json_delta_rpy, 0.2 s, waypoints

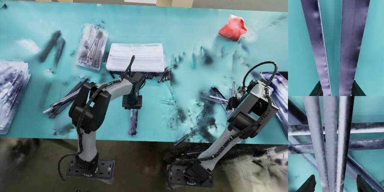R 350 -489 32, 10 2 -100, -23 -97 -4, 62. L 317 60 30, 2 -9 -100, 6 -99 9, 42. Camera -111 -3 869, 52 2 -85, 7 -100 3

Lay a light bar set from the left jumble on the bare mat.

{"right": {"position": {"x": 1.7, "y": 3.0, "z": -2.6}, "rotation": {"roll": 0.2, "pitch": 0.2, "yaw": -0.5}, "grip": 0.65}, "left": {"position": {"x": -6.2, "y": 6.2, "z": -6.8}, "rotation": {"roll": 0.6, "pitch": 1.2, "yaw": -0.6}, "grip": 0.00}}
